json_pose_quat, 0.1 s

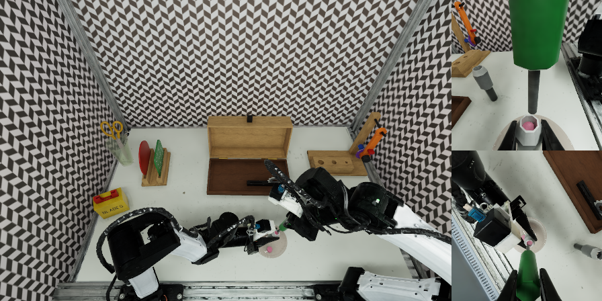R 147 -105 248, 23 40 -89, 87 -50 -1, 22. L 159 -84 117, 15 -96 -23, -99 -13 -11, 26. Camera -119 57 879, 63 1 -77, 0 -100 -2
{"right": {"position": [0.147, -0.105, 0.248], "rotation": [0.121, -0.842, -0.485, -0.204], "gripper": 0.022}, "left": {"position": [0.159, -0.084, 0.117], "rotation": [0.374, 0.566, -0.544, 0.493], "gripper": 0.026}}

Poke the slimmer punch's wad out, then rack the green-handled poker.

{"right": {"position": [0.150, -0.103, 0.243], "rotation": [0.121, -0.842, -0.485, -0.205], "gripper": 0.000}, "left": {"position": [0.160, -0.083, 0.116], "rotation": [0.372, 0.569, -0.543, 0.493], "gripper": 0.000}}
